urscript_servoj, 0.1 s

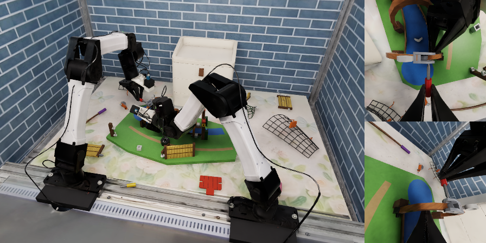R joints 58 127 64 43 14 -48, 344 148 76, 71 63 -32, 60 -29 75, 0. L joints -9 124 112 -83 15 110, 389 207 124, -12 -24 -96, -88 47 -1, 11. Camera -467 -153 704, 77 15 -62, 20 -98 0
servoj([1.0062, 2.2098, 1.1256, 0.7562, 0.2464, -0.8324]) # right
rq_move(255) # right
servoj([-0.1548, 2.1691, 1.9567, -1.4453, 0.2562, 1.9226]) # left
rq_move(224) # left

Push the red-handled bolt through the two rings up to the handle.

servoj([1.0104, 2.2342, 1.1418, 0.7511, 0.2621, -0.8371]) # right
rq_move(255) # left
